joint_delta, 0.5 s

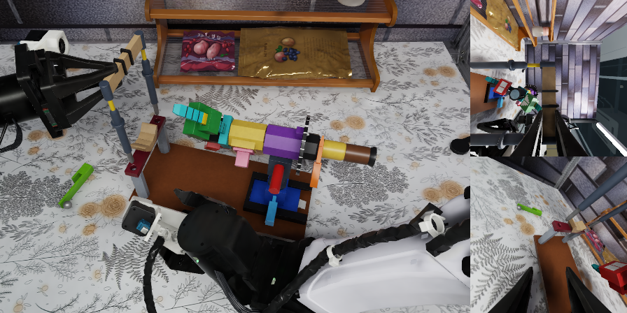R joints 68 103 42 34 26 -25, 240 85 86, 72 56 -41, 69 -47 56, 50. L joints 1 80 40 42 71 -93, 333 154 266, 35 -94 1, 1 1 100, 20. Camera -30 4 590, 59 -2 -81, -2 -100 1

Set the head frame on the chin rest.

R500500500500500500499 L500511494512502506480
